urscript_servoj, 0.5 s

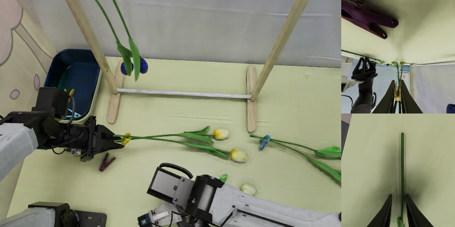R joints 73 100 58 -38 -11 -42, 64 17 20, -13 22 -97, 90 44 -3, 29. L joints 3 77 38 -46 52 -100, 212 188 85, 9 -78 -62, 99 16 -5, 14. Camera 60 -2 715, 36 9 -93, 10 -99 -6
servoj([1.2794, 1.7520, 1.0210, -0.6681, -0.1841, -0.7261]) # right
rq_move(176) # right
servoj([0.0492, 1.3480, 0.6597, -0.7962, 0.9088, -1.7523]) # left
rq_move(217) # left

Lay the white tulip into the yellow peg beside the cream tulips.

servoj([1.2680, 1.7713, 0.9953, -0.6196, -0.1717, -0.7393]) # right
rq_move(175) # right
rq_move(232) # left
